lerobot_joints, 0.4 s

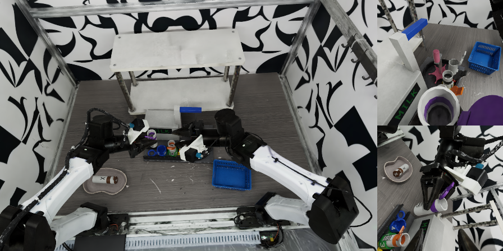R joints 38 66 46 2 -39 -71, 214 1 279, 18 95 -25, 54 12 83, 44. L joints -18 63 38 -9 46 29, 256 96 211, 33 -86 -39, -94 -34 -5, 32. Camera -144 -34 933, 53 -1 -85, -5 -100 -2
{"right_j1.pos": 37.7, "right_j2.pos": 66.3, "right_j3.pos": 45.8, "right_j4.pos": 1.5, "right_j5.pos": -39.4, "right_j6.pos": -71.5, "right_grip.pos": 45, "left_j1.pos": -18.4, "left_j2.pos": 63.2, "left_j3.pos": 38.4, "left_j4.pos": -9.4, "left_j5.pos": 45.9, "left_j6.pos": 29.0, "left_grip.pos": 34}

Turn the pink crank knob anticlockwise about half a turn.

{"right_j1.pos": 37.5, "right_j2.pos": 69.6, "right_j3.pos": 56.4, "right_j4.pos": -23.8, "right_j5.pos": -23.2, "right_j6.pos": -40.1, "right_grip.pos": 46, "left_j1.pos": -23.3, "left_j2.pos": 71.3, "left_j3.pos": 28.4, "left_j4.pos": 16.2, "left_j5.pos": 32.7, "left_j6.pos": 17.2, "left_grip.pos": 19}
